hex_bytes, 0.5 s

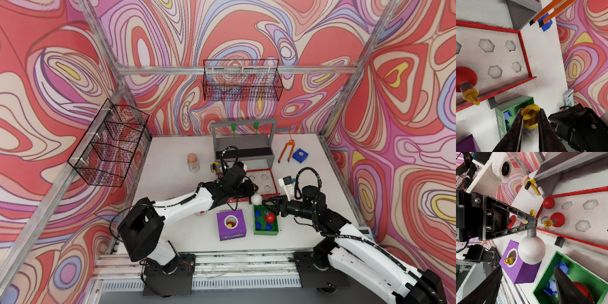R 163 723 338, -81 40 43, 58 65 48, 64. L 108 724 399, 69 61 39, 71 -68 -20, 20. Camera 891, 0 77 64, 100 1 0

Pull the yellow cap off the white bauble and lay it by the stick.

8097F47F580180480E5368047FC80080E804800D03
